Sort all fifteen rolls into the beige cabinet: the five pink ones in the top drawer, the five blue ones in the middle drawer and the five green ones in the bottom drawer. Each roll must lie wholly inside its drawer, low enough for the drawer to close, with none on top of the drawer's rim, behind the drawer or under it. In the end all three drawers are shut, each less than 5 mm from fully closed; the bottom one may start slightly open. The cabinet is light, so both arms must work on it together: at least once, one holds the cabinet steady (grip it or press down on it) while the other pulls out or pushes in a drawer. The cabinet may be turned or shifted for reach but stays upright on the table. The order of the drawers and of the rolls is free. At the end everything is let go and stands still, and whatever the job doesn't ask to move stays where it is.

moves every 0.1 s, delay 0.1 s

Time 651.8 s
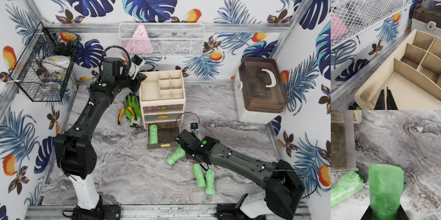C556 R533710345513586550598483503027 L477664407564544563569504427005

R465482540509496497500 L497526496490499502500
R466483540508497497500 L497526495490499502500
R477486529507498497500 L497526496490499502500
R479488527507498497500 L497526496490499502500
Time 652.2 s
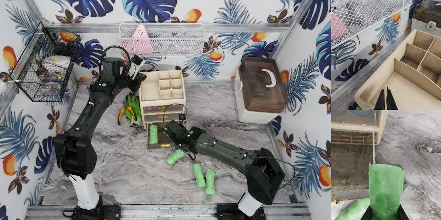C556 R522708355512584554598482506027 L477664407564544563569504427005

R482489524506498496500 L497526496490499502500
R479488527506498497500 L497526496490499502500
R481489524506499497500 L497526496490499502500
R487493520505499497500 L497526496490498502500
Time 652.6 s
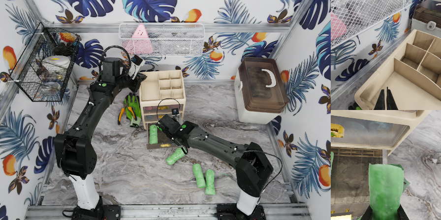C556 R516706361511582556598481508027 L477664407564544563569504427005

R491497517505499496500 L497526496490498502500
R493499516505500497500 L497526495490499502500
R494498515505500497500 L497526495490499502500
R494497515505500499500 L497526495490499502500
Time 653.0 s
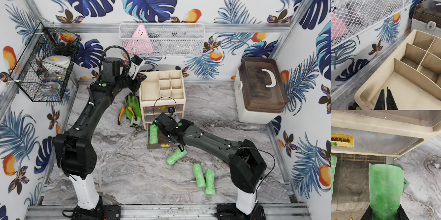C556 R515708363513582556597478510027 L477664407564544563569504427005

R494497514506501500500 L497526495490499502500
R495499513506501500500 L497526495490499502500
R495501512505501500500 L497526495490499502500
R497501510505501499500 L497526495490499502500
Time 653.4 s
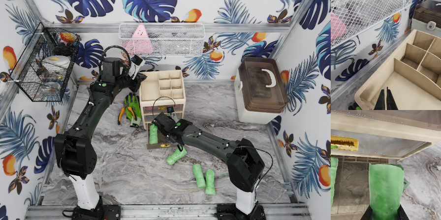C556 R513709364512581557597479510027 L477664407564544563569504427005

R499501509504501498500 L497526496490499502500
R499500508504501498500 L497526495490499502500
R500500507503501498500 L497526496490499502500
R500500507503501498500 L497526496490499502500
